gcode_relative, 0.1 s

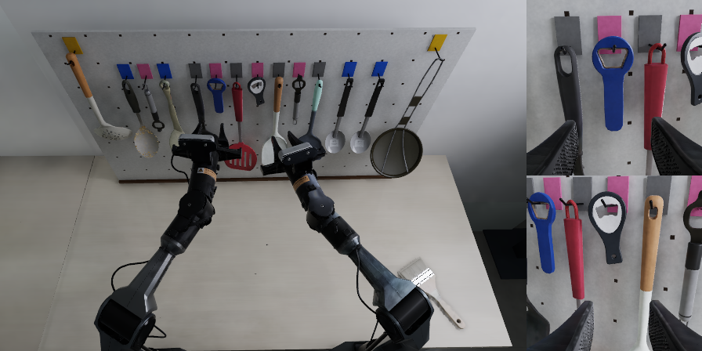R 461 -59 457, 95 31 0, 31 -95 2, 38. L 478 120 483, 100 -9 0, -9 -100 0, 50. Camera -115 23 1181, 54 -3 -84, -4 -100 1

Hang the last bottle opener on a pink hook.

M2
